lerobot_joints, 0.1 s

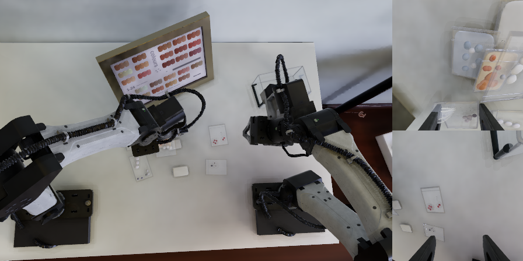R joints 18 58 35 -54 -14 22, 161 -216 84, 13 30 -95, -3 -95 -30, 56. L joints -58 102 56 -45 -7 22, 169 81 16, 9 8 -99, -98 -18 -10, 45. Camera 2 1 867, 21 -8 -97, -4 -100 7
{"right_j1.pos": 17.5, "right_j2.pos": 58.2, "right_j3.pos": 34.7, "right_j4.pos": -53.9, "right_j5.pos": -14.2, "right_j6.pos": 21.7, "right_grip.pos": 59, "left_j1.pos": -57.6, "left_j2.pos": 101.8, "left_j3.pos": 55.8, "left_j4.pos": -45.0, "left_j5.pos": -6.9, "left_j6.pos": 21.7, "left_grip.pos": 48}

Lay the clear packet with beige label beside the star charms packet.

{"right_j1.pos": 25.9, "right_j2.pos": 59.5, "right_j3.pos": 35.1, "right_j4.pos": -51.4, "right_j5.pos": -11.5, "right_j6.pos": 25.4, "right_grip.pos": 58, "left_j1.pos": -57.0, "left_j2.pos": 99.9, "left_j3.pos": 57.3, "left_j4.pos": -46.6, "left_j5.pos": -4.8, "left_j6.pos": 21.7, "left_grip.pos": 61}
